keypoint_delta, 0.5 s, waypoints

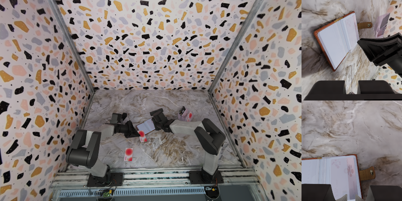R 67 858 479, -29 73 62, 90 0 43, 15. L -62 807 377, 81 54 21, 53 -84 10, 0. Camera 883, 2 75 66, 100 -3 0

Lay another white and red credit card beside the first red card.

R509503512458490472464510475 L503534425501508451505500454
